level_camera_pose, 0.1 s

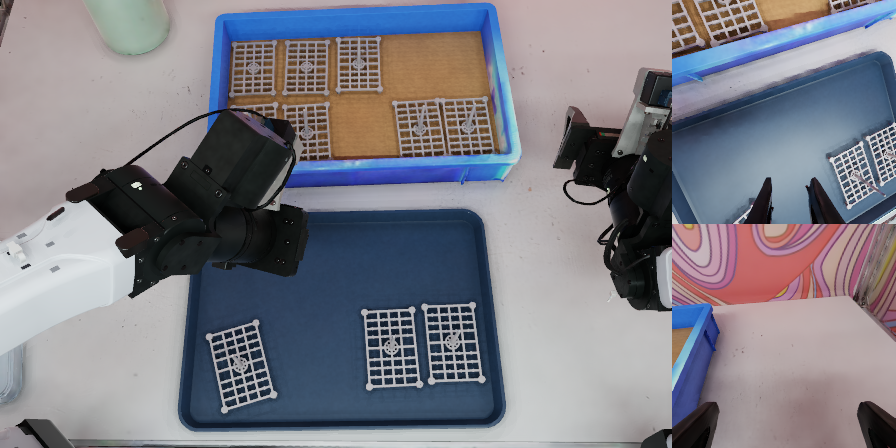R 319 622 416, 12 30 95, 99 3 -13, 96. L -70 607 258, 34 89 32, 91 -22 -34, 28. Camera 725, -3 91 41, 100 3 0
R580655354512530595599503487096 L482652314534589532591478466028

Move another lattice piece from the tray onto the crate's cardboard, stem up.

L477655305528588537590488458029
